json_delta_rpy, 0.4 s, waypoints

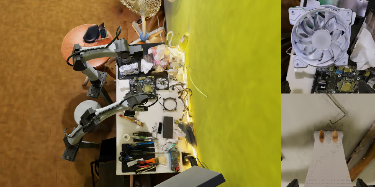R 289 99 47, -14 -2 -99, 23 -97 -1, 70. L 200 365 191, -7 21 -98, 83 56 6, 85. Camera 437 -119 1255, -9 28 -96, 96 29 0

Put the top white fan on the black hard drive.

{"right": {"position": {"x": -0.3, "y": 0.0, "z": 0.0}, "rotation": {"roll": -0.1, "pitch": 0.0, "yaw": -0.1}, "grip": 0.74}, "left": {"position": {"x": 4.0, "y": -8.9, "z": 4.1}, "rotation": {"roll": 3.8, "pitch": 0.2, "yaw": 0.6}, "grip": 0.90}}
